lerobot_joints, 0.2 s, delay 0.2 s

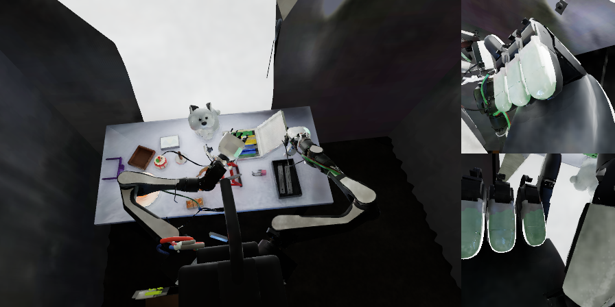R joints -33 -25 51 -67 -7 36, 423 -310 174, 4 66 -75, -99 15 7, 40, tips 29 100 70, 35 37 77, 15 70 -3, 30 67 -19, 44 66 -31. L joints 9 -77 29 -55 -56 143, 390 -82 305, 54 -39 -74, 57 -48 67, 46, tips 6 -109 87, 5 -38 90, 16 -80 19, 36 -79 13, 54 -79 7. Camera -182 -5 1281, 48 -3 -88, -9 -100 -1
{"right_j1.pos": -33.2, "right_j2.pos": -25.4, "right_j3.pos": 50.9, "right_j4.pos": -66.6, "right_j5.pos": -7.4, "right_j6.pos": 35.8, "right_grip.pos": 41, "right_thumb_x.pos": 28.9, "right_thumb_y.pos": 99.8, "right_thumb_z.pos": 69.9, "right_index_x.pos": 34.6, "right_index_y.pos": 37.3, "right_index_z.pos": 76.9, "right_middle_x.pos": 14.7, "right_middle_y.pos": 69.7, "right_middle_z.pos": -3.3, "right_ring_x.pos": 29.8, "right_ring_y.pos": 66.9, "right_ring_z.pos": -18.7, "right_little_x.pos": 44.0, "right_little_y.pos": 66.2, "right_little_z.pos": -31.4, "left_j1.pos": 8.9, "left_j2.pos": -77.3, "left_j3.pos": 29.2, "left_j4.pos": -54.7, "left_j5.pos": -55.8, "left_j6.pos": 143.1, "left_grip.pos": 47, "left_thumb_x.pos": 6.3, "left_thumb_y.pos": -109.4, "left_thumb_z.pos": 86.9, "left_index_x.pos": 5.2, "left_index_y.pos": -38.4, "left_index_z.pos": 90.5, "left_middle_x.pos": 16.0, "left_middle_y.pos": -79.5, "left_middle_z.pos": 19.4, "left_ring_x.pos": 36.0, "left_ring_y.pos": -78.9, "left_ring_z.pos": 13.2, "left_little_x.pos": 54.0, "left_little_y.pos": -79.5, "left_little_z.pos": 7.3}

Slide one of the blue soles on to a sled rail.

{"right_j1.pos": -28.2, "right_j2.pos": -39.7, "right_j3.pos": 45.2, "right_j4.pos": -77.3, "right_j5.pos": -27.9, "right_j6.pos": 31.0, "right_grip.pos": 40, "right_thumb_x.pos": 28.9, "right_thumb_y.pos": 99.4, "right_thumb_z.pos": 69.9, "right_index_x.pos": 34.6, "right_index_y.pos": 37.3, "right_index_z.pos": 76.9, "right_middle_x.pos": 14.7, "right_middle_y.pos": 69.7, "right_middle_z.pos": -3.3, "right_ring_x.pos": 29.8, "right_ring_y.pos": 66.9, "right_ring_z.pos": -18.7, "right_little_x.pos": 44.0, "right_little_y.pos": 66.2, "right_little_z.pos": -31.4, "left_j1.pos": 8.5, "left_j2.pos": -77.9, "left_j3.pos": 29.2, "left_j4.pos": -55.6, "left_j5.pos": -56.1, "left_j6.pos": 143.9, "left_grip.pos": 43, "left_thumb_x.pos": 6.2, "left_thumb_y.pos": -110.0, "left_thumb_z.pos": 86.9, "left_index_x.pos": 5.2, "left_index_y.pos": -38.0, "left_index_z.pos": 90.6, "left_middle_x.pos": 16.0, "left_middle_y.pos": -79.5, "left_middle_z.pos": 19.4, "left_ring_x.pos": 36.0, "left_ring_y.pos": -78.9, "left_ring_z.pos": 13.2, "left_little_x.pos": 54.0, "left_little_y.pos": -79.5, "left_little_z.pos": 7.3}
